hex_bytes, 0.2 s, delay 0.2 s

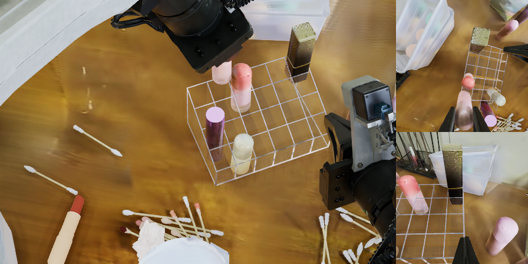R 153 719 444, -34 26 90, 93 -1 36, 1. L 27 616 479, 34 90 26, 51 6 -86, 20. Camera 765, 0 86 52, 100 0 0

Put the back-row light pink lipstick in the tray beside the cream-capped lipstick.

800800800800800800FFF8448447BA82C8547B4E77
